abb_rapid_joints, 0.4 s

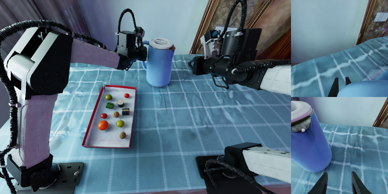R joints 8 70 42 -2 -1 -1, 379 -249 185, 86 15 -49, 18 -98 0, 40. L joints -31 131 93 22 -3 -5, 563 -28 146, 84 -46 -27, -46 -88 7, 11. Camera -17 -5 462, 60 -4 -80, -4 -100 2
T_ROB_R: MoveAbsJ [8.3,69.6,42.1,-1.8,-1.4,-1.0], vmax, fine, tool0;
T_ROB_R: g_MoveTo 39.6;
T_ROB_L: MoveAbsJ [-31.5,130.8,93.2,22.0,-2.7,-4.7], vmax, fine, tool0;
T_ROB_L: g_MoveTo 11.5;

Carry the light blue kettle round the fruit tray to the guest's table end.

T_ROB_R: g_MoveTo 39.9;
T_ROB_L: MoveAbsJ [-21.6,124.6,94.1,24.5,5.0,-6.4], vmax, fine, tool0;
T_ROB_L: g_MoveTo 0.0;
